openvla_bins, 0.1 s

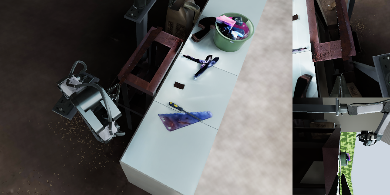R -124 -46 957, 44 -80 42, -1 -46 -89, 3. L 112 -423 1001, -37 77 52, -79 -55 26, 0. Camera 876, 1 -45 -89

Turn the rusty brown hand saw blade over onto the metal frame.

128 128 128 128 128 128 0 128 128 128 128 128 128 0
